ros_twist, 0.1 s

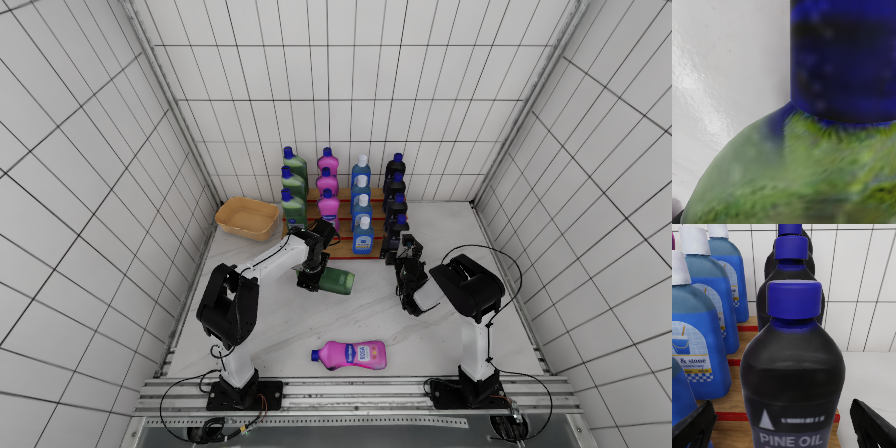R 452 -161 127, 100 2 2, 2 -100 -1, 92. L 320 123 98, 12 -1 -99, 95 -29 12, 80. Camera -120 54 889, 64 0 -76, 0 -100 -1

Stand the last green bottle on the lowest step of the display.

right_twist: {linear: {x: -0.097, y: 0.033, z: 0.074}, angular: {x: 0.09, y: -0.03, z: 0.31}}
right_gripper: {position: 0.092}
left_twist: {linear: {x: -0.018, y: -0.003, z: 0.064}, angular: {x: 0.01, y: -0.45, z: -0.52}}
left_gripper: {position: 0.065}
